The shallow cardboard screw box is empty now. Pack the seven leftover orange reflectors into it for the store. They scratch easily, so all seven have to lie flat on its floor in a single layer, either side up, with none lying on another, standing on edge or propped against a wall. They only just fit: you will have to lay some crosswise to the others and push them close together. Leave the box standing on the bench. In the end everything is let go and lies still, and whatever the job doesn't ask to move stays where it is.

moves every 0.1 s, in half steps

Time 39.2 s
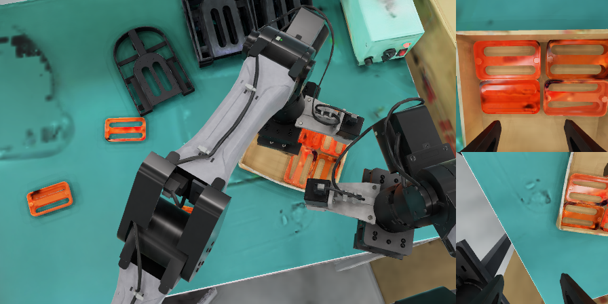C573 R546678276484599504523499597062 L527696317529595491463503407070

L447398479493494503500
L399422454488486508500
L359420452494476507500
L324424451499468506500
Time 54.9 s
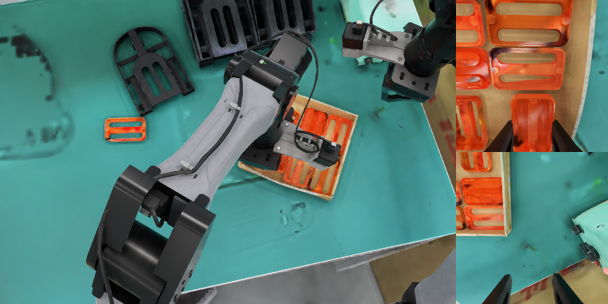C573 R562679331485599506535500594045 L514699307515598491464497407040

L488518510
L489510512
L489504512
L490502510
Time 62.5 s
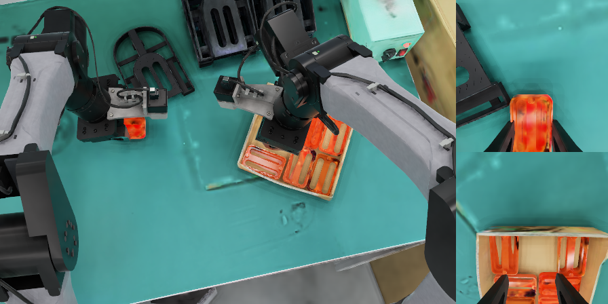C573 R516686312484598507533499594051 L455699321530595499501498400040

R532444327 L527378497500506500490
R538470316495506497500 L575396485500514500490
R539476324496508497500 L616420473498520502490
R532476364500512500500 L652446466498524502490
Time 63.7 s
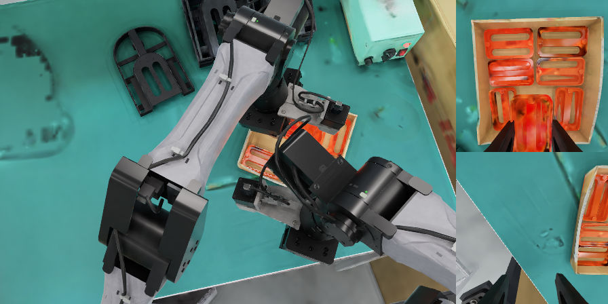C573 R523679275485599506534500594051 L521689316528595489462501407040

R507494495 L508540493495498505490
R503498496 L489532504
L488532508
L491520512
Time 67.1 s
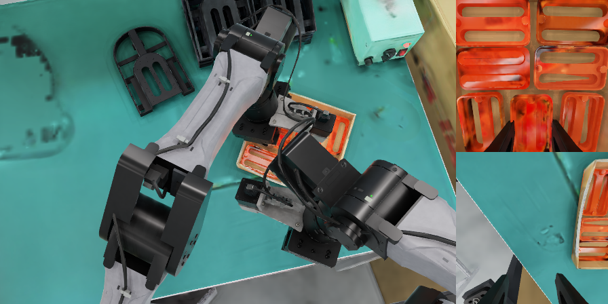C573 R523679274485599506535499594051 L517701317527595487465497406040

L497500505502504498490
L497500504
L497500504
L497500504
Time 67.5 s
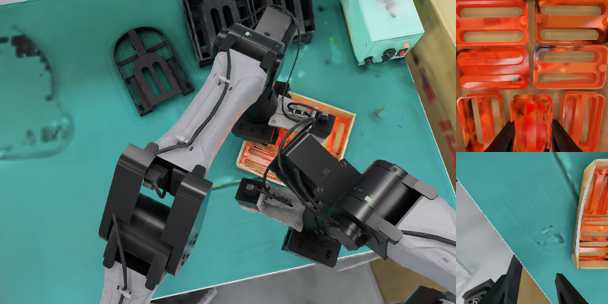C573 R523679274485599506535499594051 L517701317527595487464498407040

L497500504
L497500504
hold
hold
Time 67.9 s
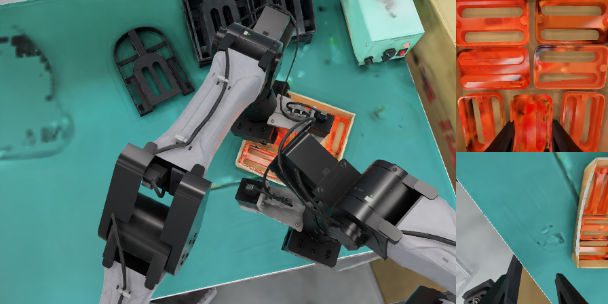C573 R523679274485599506535499594051 L516701317527595487463498407040

hold
L500500500502500500514
L500500500502500500506
L500492500
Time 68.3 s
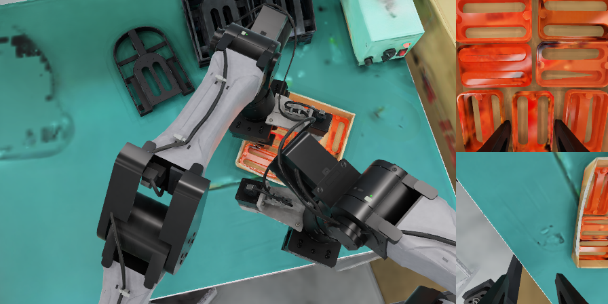C573 R523679274485599506535499594051 L516701318527595488464499407047

L503482495
L508454493
L508424493
L504390493497502493500
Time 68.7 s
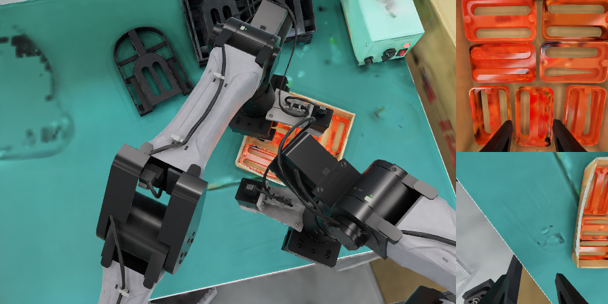C573 R523679274485599506535499594051 L516696320528596490464501407046

L497372487492502488500
L486390477485502485500
L485414466480502479500
L493456456477504485500
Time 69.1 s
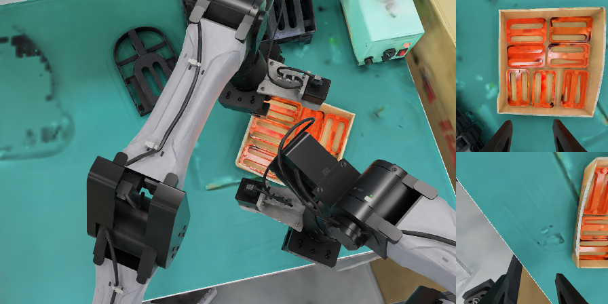C573 R523679274485599506535499594051 L513681324533594494465506406046

L505478454478504489500
L518480463484506490500
L523482470488504491500
L522484474489504492500
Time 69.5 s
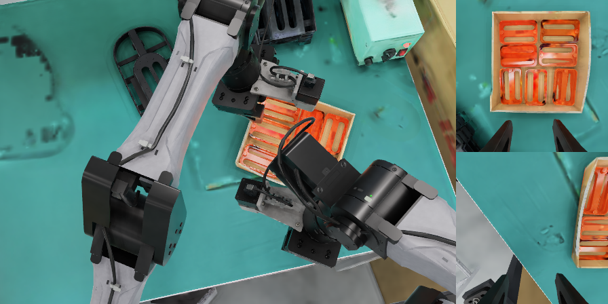C573 R523679274485599506535499594051 L512680321535593488465501406046

L520488473489504492500
L519490477493504494500
L513494484495502495500
L508496491
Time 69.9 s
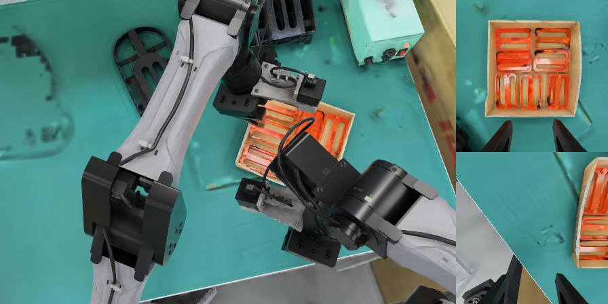C573 R523679274485599506535499594051 L513679319538591484465499406046

L507496495
L505498497
L502498498
hold
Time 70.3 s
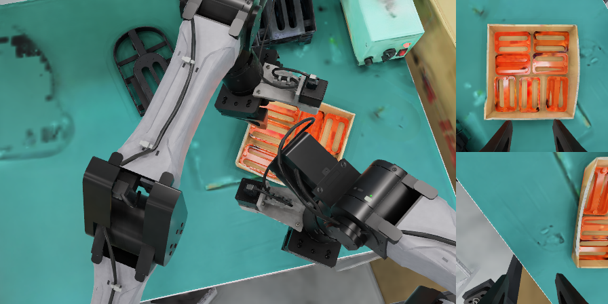C573 R523679274485599506535499594051 L513679318538591484464498407046

hold
hold
hold
hold
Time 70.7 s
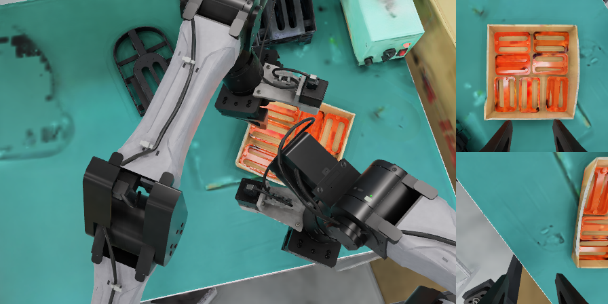C573 R523679274485599506535499594051 L513679318538591484464498407046

hold
hold
hold
hold
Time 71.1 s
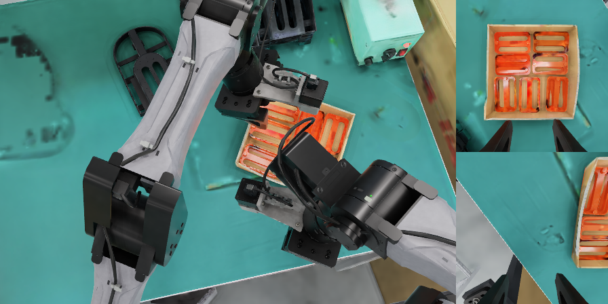C573 R523679274485599506535499594051 L513679318538591484464498407046

hold
hold
hold
hold
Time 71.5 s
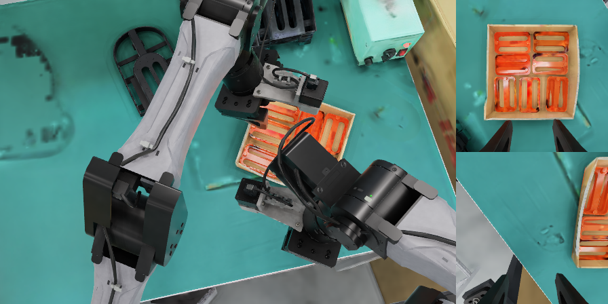C573 R523679274485599506535499594051 L513679318538591484464498407046

done
